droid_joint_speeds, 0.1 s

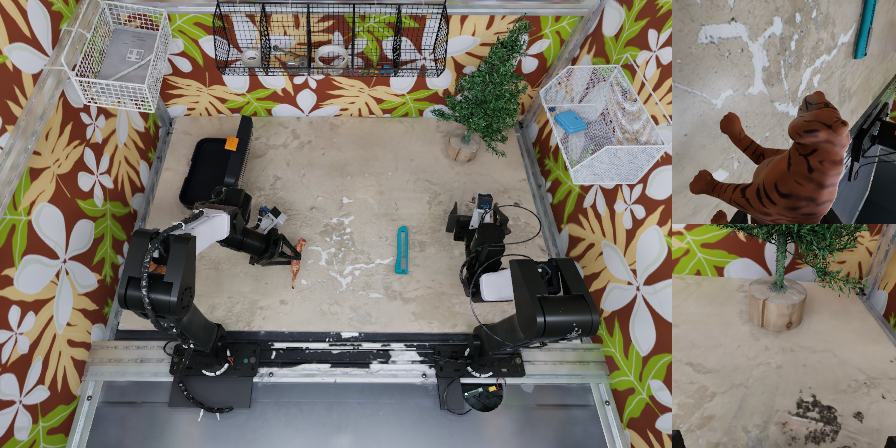R joints 2 85 11 62 12 -3, 355 -325 112, 96 -18 -22, -16 -98 10, 91. L joints -8 92 46 -41 53 -6, 231 134 78, -9 -79 -60, -4 -60 80, 29. Camera -170 25 980, 48 0 -88, 0 -100 0

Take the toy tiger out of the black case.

[0.00, 0.00, 0.00, 0.00, 0.00, 0.00, 0.00, 0.09, 0.30, -0.24, 0.56, 0.32, -0.16, 0.85]
